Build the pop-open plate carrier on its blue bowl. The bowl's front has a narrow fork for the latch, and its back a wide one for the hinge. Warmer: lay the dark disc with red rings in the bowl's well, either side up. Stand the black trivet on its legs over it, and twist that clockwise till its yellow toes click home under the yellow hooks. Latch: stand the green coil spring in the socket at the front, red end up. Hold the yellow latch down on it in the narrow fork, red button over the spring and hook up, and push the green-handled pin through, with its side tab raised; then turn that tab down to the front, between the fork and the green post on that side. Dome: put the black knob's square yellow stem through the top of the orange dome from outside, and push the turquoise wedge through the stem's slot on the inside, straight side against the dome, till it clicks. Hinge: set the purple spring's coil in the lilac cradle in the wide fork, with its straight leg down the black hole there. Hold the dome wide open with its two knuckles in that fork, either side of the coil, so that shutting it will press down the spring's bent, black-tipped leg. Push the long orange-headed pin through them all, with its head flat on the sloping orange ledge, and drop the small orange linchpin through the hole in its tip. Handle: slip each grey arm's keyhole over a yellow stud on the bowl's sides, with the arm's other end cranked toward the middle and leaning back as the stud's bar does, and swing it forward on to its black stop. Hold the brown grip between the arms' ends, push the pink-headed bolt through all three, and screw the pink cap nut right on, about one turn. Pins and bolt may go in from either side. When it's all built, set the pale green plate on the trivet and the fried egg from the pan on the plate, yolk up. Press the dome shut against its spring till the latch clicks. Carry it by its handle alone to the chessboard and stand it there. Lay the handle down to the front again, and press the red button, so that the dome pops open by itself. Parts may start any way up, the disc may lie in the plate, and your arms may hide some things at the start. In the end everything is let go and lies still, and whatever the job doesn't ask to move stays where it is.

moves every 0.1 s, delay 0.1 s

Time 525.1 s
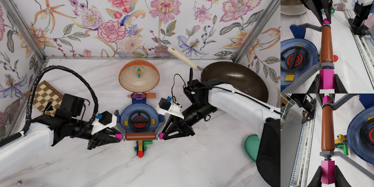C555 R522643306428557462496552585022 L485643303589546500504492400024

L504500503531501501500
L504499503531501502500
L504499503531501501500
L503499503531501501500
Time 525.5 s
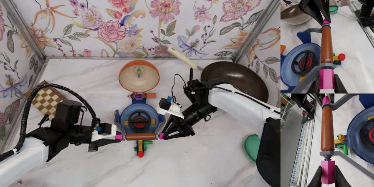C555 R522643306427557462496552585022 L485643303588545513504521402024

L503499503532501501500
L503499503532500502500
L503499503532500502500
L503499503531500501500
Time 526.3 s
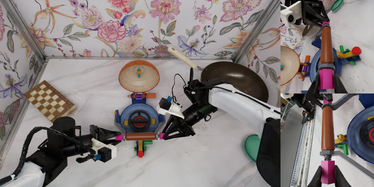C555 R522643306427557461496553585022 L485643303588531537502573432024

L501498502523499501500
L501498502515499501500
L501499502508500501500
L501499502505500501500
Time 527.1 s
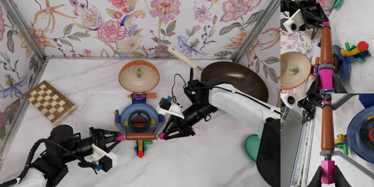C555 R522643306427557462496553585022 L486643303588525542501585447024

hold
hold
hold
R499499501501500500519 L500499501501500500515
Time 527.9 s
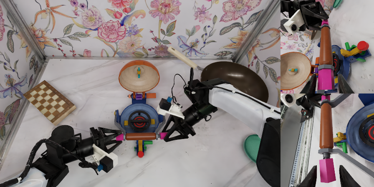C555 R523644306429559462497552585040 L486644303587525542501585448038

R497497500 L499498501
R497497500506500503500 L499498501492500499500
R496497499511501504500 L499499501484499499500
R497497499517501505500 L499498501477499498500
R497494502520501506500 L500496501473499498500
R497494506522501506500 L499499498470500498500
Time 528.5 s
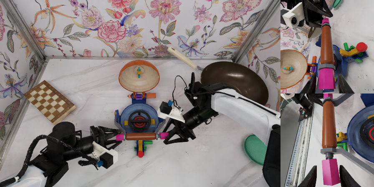C555 R523645304427560467496545589040 L486643304587529540502579438038

R498497508522501505500 L499502495468500498500
R498498507522501505500 L499504494466501498500
R498498508523502505500 L499505493466501498500
R498498509524502505500 L499504494465501498500
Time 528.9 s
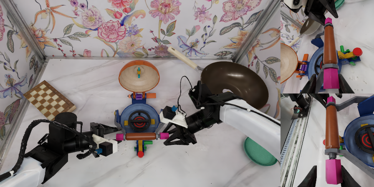C555 R523644303423561480494524597040 L486643305587539531504557418038

R498497510524501504500 L500503492466501498500
R498497510524501504500 L500502491466501498500
R498497509523501504500 L500501491466501498500
R499497508523501505500 L499500491466500497500
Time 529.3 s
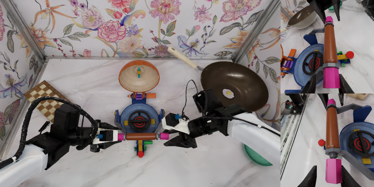C555 R523644303421561493494504600040 L486643305587545519505531405038

R499496508523500505500 L499500491466500497500
R498496508523500505500 L499499491466500497500
R498495508523500504500 L500497491466501497500
R498495508524500504500 L500496491466501496500
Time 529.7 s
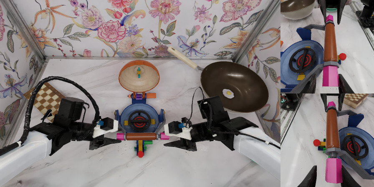C555 R523644304418557505495485599040 L485644305587549506506502400038

R498495508524499504500 L500496490466501496500
R498495508524499505500 L499496490466500496500
R499494507525498505500 L499494490466500496500
R499494507525498504500 L499493491466500496500
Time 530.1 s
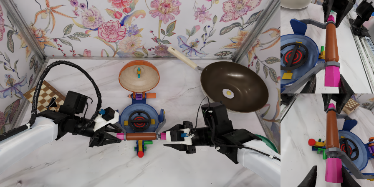C555 R523645304416553513495468595040 L485645305588548494506477403038

R499493507525498504500 L499492491466500496500
R499493506525498504500 L499492492466499496500
R499493506525498504500 L499491493467499496500
R500493507525498504500 L499491494467499496500
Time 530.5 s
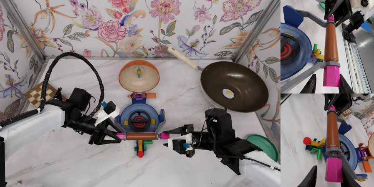C555 R523645304414546522495449586040 L485645304588543481506449414038

R500493507525499504500 L499490494467499496500
R500492507525499504500 L498490495468498496500
R500492506525498504500 L498489496468498496500
R501492506519499503500 L498489498476497496500
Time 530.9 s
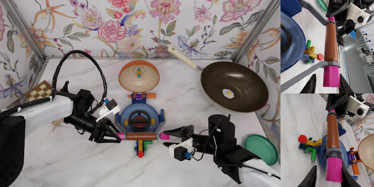C555 R523645304412536529495431572040 L485646303588534468506424435038

R500492505513499502500 L498489498484497496500
R500493504508500502500 L498489499491497497500
R500493504506500502500 L499489500494498497500
R500494504506500501500 L500490500494498497500
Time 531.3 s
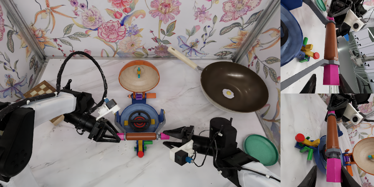C555 R523644304411534531495426568040 L485645303589531466506419442038

R500493504505500501500 L500491500495498497500
R500495504504500501500 L500493500495498498500
R500496503503500501500 L500496499496499499500
R500497502 L500498500497499499500
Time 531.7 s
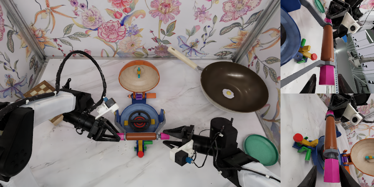C555 R523643305411532532496424565040 L485643303590528466505417445038

hold
hold
hold
hold
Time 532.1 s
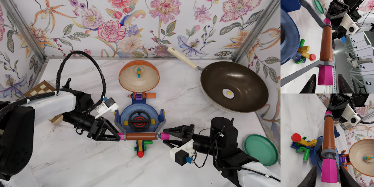C555 R523643305410531532496423564040 L485643303590526466504416446038

R501500500500500500495 L502502499500501500495
R502499501500500500495 L505502499500501500495
R501499500500500500492 L504502499500501500492
R500500500499500500492 L504502499501501500492
R500500499499500500492 L503502499501501500492
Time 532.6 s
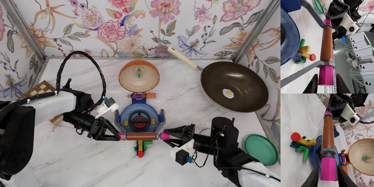C555 R523643305411531532496423563032 L485643303590526466505416447030

R500500499499500500492 L503502499501501500492
R500500499499500500492 L503501499501501501492
R500500499499500500492 L503501499500501501492
R500500499499500500492 L502501499500501501492
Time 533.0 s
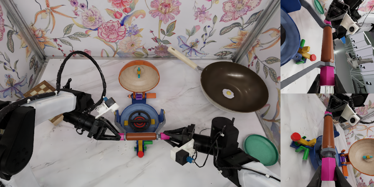C555 R523643305411531532496423564022 L485643304590526466504416447022

R500500499499500500495 L502501499501501500495
R499500499499500500495 L502501499501501500506
R499500500493500500506 L501501499509501501500
R499500500486500500500 L501502500517501501500
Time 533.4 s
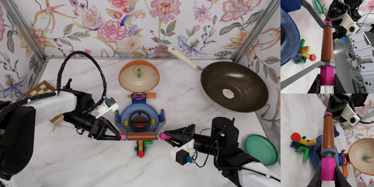C555 R524643305411531532497423564022 L486643304590526466504416447022

R499500500480500499500 L501501500525501501500
R499501500477500499500 L500502501529501501500
R498501499475499500500 L500501501530501502500
R498501499475499500500 L501502502530501502500
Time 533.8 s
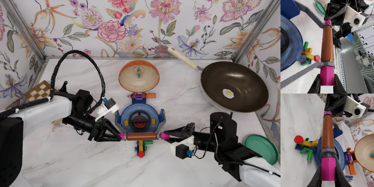C555 R524643306411538527496435576022 L486643303590533472505428430022

R498501498474499501500 L501501502530501502500
R498501498475499500500 L501501502530501501500
R498501498475500500500 L501501502530500501500
R498501498475500500500 L501501502530500501500
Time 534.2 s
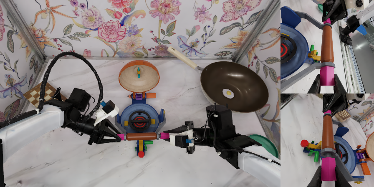C555 R523643306412544517495455589022 L486643303589541482506451413022

R498501498475500500500 L501501503530501501500
R499501498474500501500 L501501503530501501500
R499501498474500501500 L501501503530501501500
R498501498474499500500 L501501503532501501500
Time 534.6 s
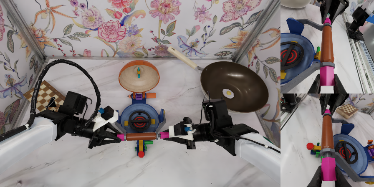C555 R523643306412547506495478597022 L486643303589546494507475403022

R498501498475500500500 L501501503532501501500
R498501498474500500500 L501500504533502501500
R499501498475500500500 L501500504533502501500
R499501498475500500500 L501500504532502501500
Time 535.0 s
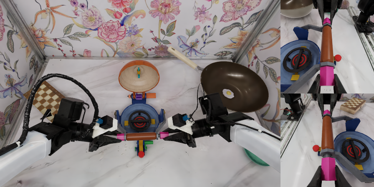C555 R523643306412548494495502600022 L486643303588547507507503400022

R499501498475500500500 L501500504533501501500
R499501498475500500500 L501500504533501502500
R499501498475500500500 L501499504534501502500
R499500498475500500500 L501499504533501502500
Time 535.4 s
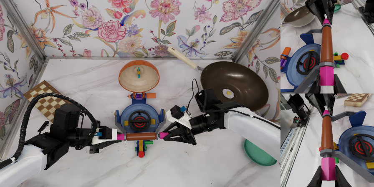C555 R523643306413546483495526596022 L486643303588544520506530405022

R499500498476500500500 L501499504533501502500
R499501498476500501500 L500499504533501502500
R498500498476500501500 L500498504533501502500
R498500499476499501500 L500498503533500502500
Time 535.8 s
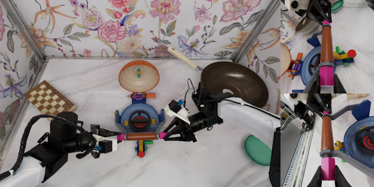C555 R523644306414542473496549587022 L486643303588538530505556417022

R498500499476499501500 L500498503533500502500
R498500499475500502500 L500498503534500502500
R498500499483500502500 L500498503525500501500
R498501500490501502500 L500498503517500501500
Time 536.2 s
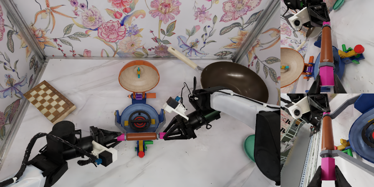C555 R523644306414536463496567574022 L486643303587529539503577436022

R498501500495501502500 L500497503510499501500
R498501500496501502500 L500499502507499501500
R498501500496501502500 L499499502505499501500
R498501501496501502500 L499499502505499501500
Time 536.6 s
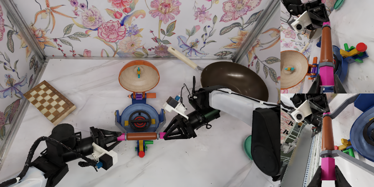C555 R523644306414535462497569572022 L486643303588526541503581442022

R498501500496501502500 L499499502505499501500
R498501501497501502500 L499499502504499501500
L499499502503499500500
hold
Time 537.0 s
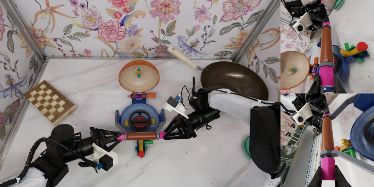C555 R523644306413532462497572569022 L486643303587525541502583444022

hold
hold
hold
R499501501502499500519 L499500501500499500517
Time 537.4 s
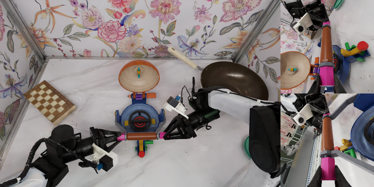C555 R523644306413531462497573568022 L486643303587525542502584445022

R499501501502499500519 L499500501500499500517
R500501500501499500512 L499500501500499500511
L498499501
R501499499 L499499501
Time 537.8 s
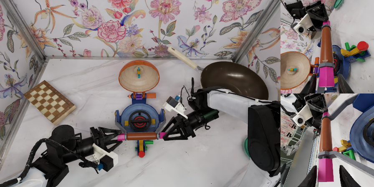C555 R522644306413531462496572569040 L486643303587525542502584446038

R501499498
R501499498507499499500 L499500501491499499500
R500500497514499499500 L498500501483499499500
R500500497520499499500 L499499501476499499500
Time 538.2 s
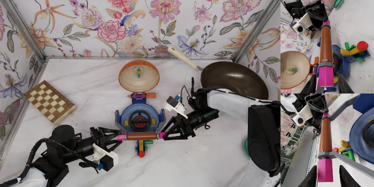C555 R522644307412532463495569572040 L486644303587528542502581441038

R501499497524499499500 L500496501473500498500
R502501500525500499500 L501498498470501498500
R502504502526500499500 L501502494467501498500
R502505503526501498500 L501504493466501498500
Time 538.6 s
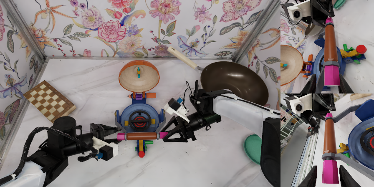C555 R522643305412537471493551586040 L486642305587535536505566425038

R501504504526501498500 L501504493466501498500
R501503505527501498500 L501503493466501498500
R501503506527502499500 L501502493466501498500
R501503507527502499500 L501500492466501498500
